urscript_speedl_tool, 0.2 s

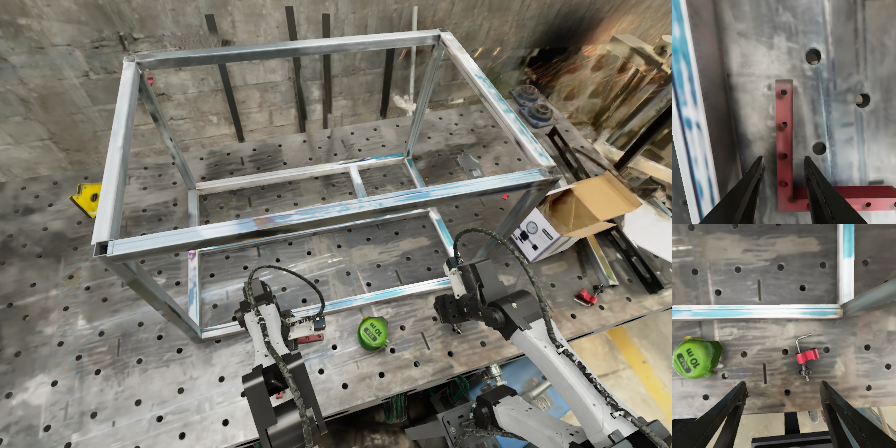R 315 808 306, -9 91 40, 98 0 22, 73. L -81 928 247, 31 95 4, 16 -1 -99, 42. Camera 954, 3 83 55, 100 -3 0

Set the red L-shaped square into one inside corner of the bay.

speedl(in_tool([0.000, 0.000, 0.000, 0.00, 0.00, 0.00]), a=5) # right
rq_move(53) # right
speedl(in_tool([-0.006, 0.000, 0.020, -0.01, 0.00, -0.01]), a=5) # left
rq_move(144) # left
